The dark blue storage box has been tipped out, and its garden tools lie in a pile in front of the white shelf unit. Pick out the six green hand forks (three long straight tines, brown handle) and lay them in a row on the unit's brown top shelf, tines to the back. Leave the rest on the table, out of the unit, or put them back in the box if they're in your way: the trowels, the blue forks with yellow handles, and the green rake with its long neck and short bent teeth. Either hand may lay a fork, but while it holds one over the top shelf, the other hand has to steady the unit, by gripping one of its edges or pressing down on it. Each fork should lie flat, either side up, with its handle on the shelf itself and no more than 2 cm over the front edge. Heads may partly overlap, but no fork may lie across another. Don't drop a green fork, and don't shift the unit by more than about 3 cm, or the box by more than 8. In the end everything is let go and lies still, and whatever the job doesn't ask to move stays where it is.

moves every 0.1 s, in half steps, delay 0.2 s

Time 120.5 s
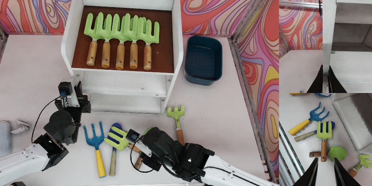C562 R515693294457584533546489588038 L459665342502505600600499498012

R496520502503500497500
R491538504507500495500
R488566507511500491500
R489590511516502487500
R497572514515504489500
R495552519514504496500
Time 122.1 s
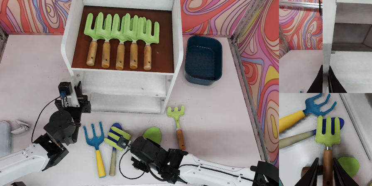C562 R509710296460583538544481588033 L459665342502505600600499498012

R513510499500502496492
R507508497499500498492
R504504498499500498492
R504504498499500498495
R504504498499500498495
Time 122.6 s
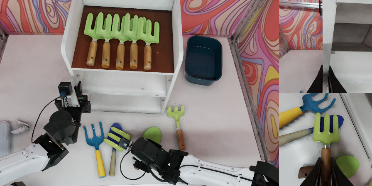C562 R510711296461583540544479587023 L459665342502505600600499498012

R504480498499500498506 L504498500
R504458498
R508418494
R508380494
R506376498
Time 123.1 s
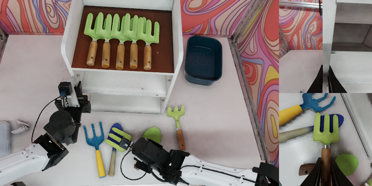C562 R512710296463584539544479587023 L459665342502505600600499498012

R511396495 L504500500
R517440493
R514464492498500494500
R507472497
R498468501
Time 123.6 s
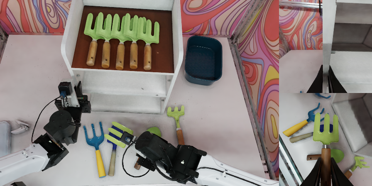C562 R513693295462584539544479587023 L459665342502505600600499498012

R492466506503500507500 L504500500
R486464508504500509500 L504500500
R484464509506500508500
R483464507506500508500 L504498500
R486468508504500509500
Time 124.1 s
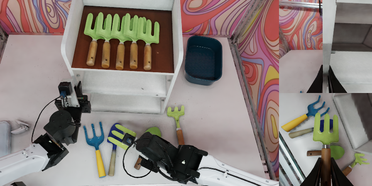C562 R515693294466586538543479588023 L459665342502505600600499498012

R493482505502502506500 L504500500
R498494501
hold
hold
R500474500502506504508
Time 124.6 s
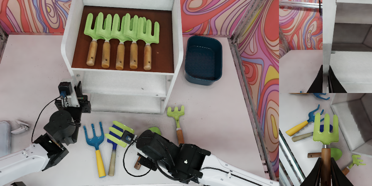C562 R513689295462584539544479587023 L459665342502505600600499498012

R497446499504510509500
R497406497507520517500
R497380493507526523500 L504498500
R502372490507532523500 L504500500
R510374492505534522500
R516382496503538518500
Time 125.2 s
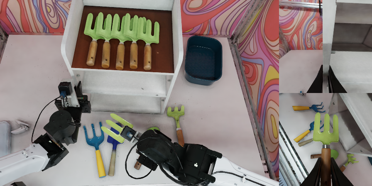C562 R511673294457578546551480583023 L459665342502505600600499498012

R518384501503540518500
R518388512502544516500
R520392522502548514500 L504498500
R525404544501552513500
R528416558500554511500
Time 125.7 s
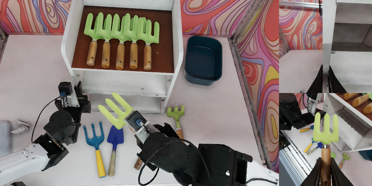C562 R510644293453567558569487571023 L459665342502505600600499498012

R534442572498554505500
R536462582494552502500
R531484569495542498500
R526498569492536497500
R524504574492534497500
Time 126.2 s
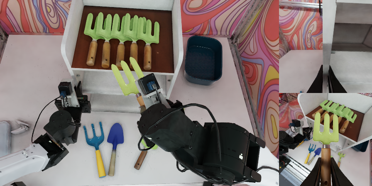C562 R513626305466563570588495547023 L459665342502505600600499498012

R522506580490534498500
R518510581488532498500
R514516581487530499500
R516518580487530499500
R517522582487530499500
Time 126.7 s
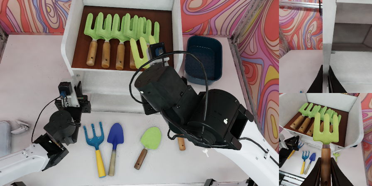C562 R518623321484566573597495525023 L459665342502505600600499498012

R517522582485530500500
R517522582484530498500
R515534572486524497500
R512548556486516497500
R512556538488510496500
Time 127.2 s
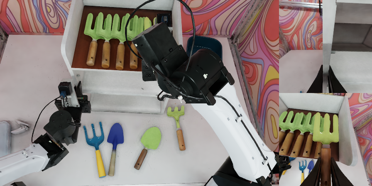C562 R521623339498569572600497505023 L459665342502505600600499498012

R506546536491508499500
R496542532494506500500
R492536527
R491540521
R492542518
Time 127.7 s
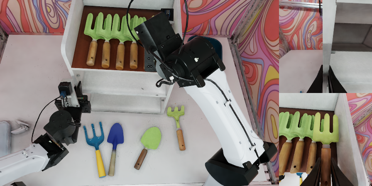C562 R524629346504573569600496498023 L459665342502505600600499498012

R495532515
R498518512
R501518508
R501520508 L504500500
R500520506 L504500500
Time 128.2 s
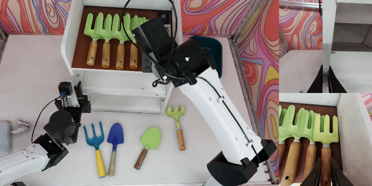C562 R523634348505574568600495498023 L459665342502505600600499498012

R500520506
R499520503
R499520503
R500520500
R500520500495500498500
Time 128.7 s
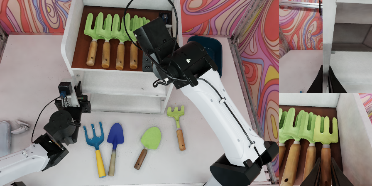C562 R524634349504572569600497497023 L459665342502505600600499498012

R499518498494500496500
R499518498494500496500
R499518498494500496500
R499518498494500496500
R499516498494500496500
R501498502498500494514
R502480506502500495510
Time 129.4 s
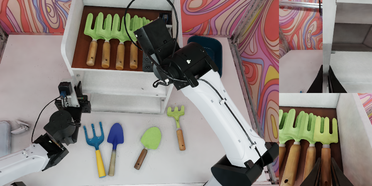C562 R524634349504572570600498497023 L459665342502505600600499498012

R502452514514500496506 L504500500
R503430518527498497500
R506412519536500498500 L504500500
R507400523543502499500 L504500500
R508390494548502502500 L504498500500502500524
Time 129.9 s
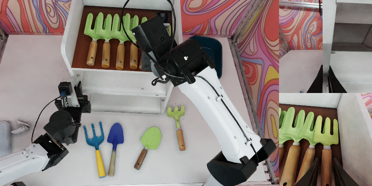C562 R523634351506572569600494498034 L459665342502505600600499498012

R508382466551502503500 L504500500500502500524
R506396430543502504500 L501500491500500500515
R507410417534504508500 L494504481
R510434416525508509500 L491504473
R514454444518510508500 L486504476
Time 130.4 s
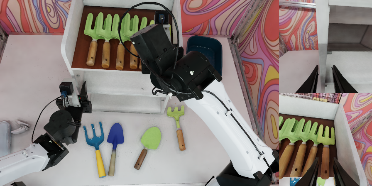C562 R523625345506560580600490500034 L461665342505504600600499495035

R509470442515506509500 L479506465498494501500
R503476440515502511500 L480512456497494503500
R500478431516496513500 L480516452495494504500
R502466443517498515500 L479518461495492504500
R503462460518498518500 L478520468493490505500
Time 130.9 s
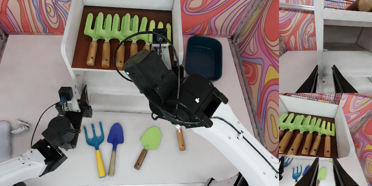C562 R520625332503557582599490504034 L462663337507502600600497493035

R497466471518498518500 L475524471493488505500
R492474475518496517500 L473524472493490505500
R490468480517496519500 L472524475493490505500
R494462485517496521500 L473522477495490504500
R495460487517498521500 L476522479495490504500
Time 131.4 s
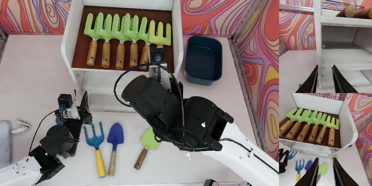C562 R518627323496556583599491511034 L462662332509502600600498491035

R494460485517496519500 L477524481495490504500
R492460486517496519500 L475522482495490504500
R493464488516496517500 L475520480495490504500
R496462491515498515500 L474518485495490504500
R498458496513500516500 L476520488495490504500
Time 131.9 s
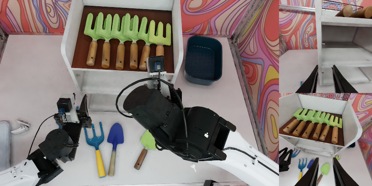C562 R517628320490554584599494515034 L462663329508502600600498492035

R500456500512502514500 L475522493493490505500
R503458501512502514500 L477522492493490505500
R503458501512502514500 L477522492495490504500
R503458501512502514500 L480520493495492504500
R504462500511502511500 L482516494496492502500
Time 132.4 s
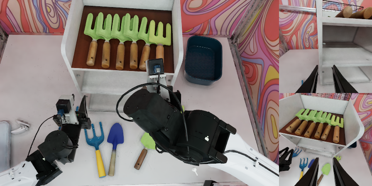C562 R516628319488553584599496516034 L461663328507503600600498493035

R504470500509502507500 L488508496
R503480501506502504500 L493504499
R500486500 L497504499
R500492500
hold
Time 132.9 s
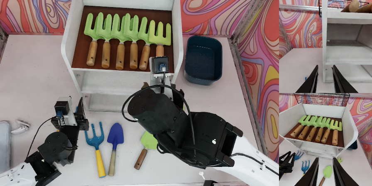C562 R516624319486548586599500515034 L459665327503504600600500497035

hold
R500504500
R500504500
R500504500
R500504500
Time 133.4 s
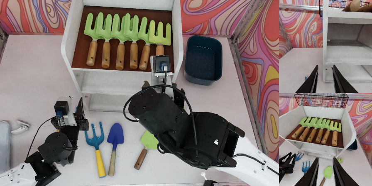C562 R516623319486547587599501515034 L459665327503505600600499497035

R500504500
R500504500
R500504500
R500504500
R500504500
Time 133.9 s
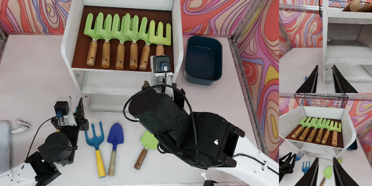C562 R516623319486547587599501515034 L459665327503505600600499497035

R500504500
hold
hold
hold
hold
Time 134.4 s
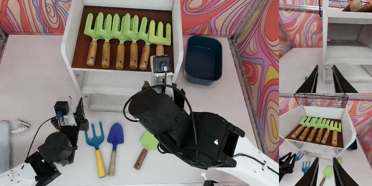C562 R516623319486547587599501515034 L459665327503505600600499497035

done
